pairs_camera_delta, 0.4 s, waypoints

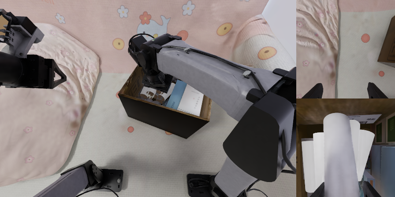R 51 -56 519, 21 17 96, 91 32 -25, 49. L -268 -58 333, 4 -1 100, 100 3 -4, 62. Camera 565, -1 -49 -87

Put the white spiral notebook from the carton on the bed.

R: position x=+37 y=-8 z=-104 rotation rx=-1.1 ry=-1.8 rz=-0.8 grip=+40 | L: position x=+0 y=+0 z=+0 grip=+1
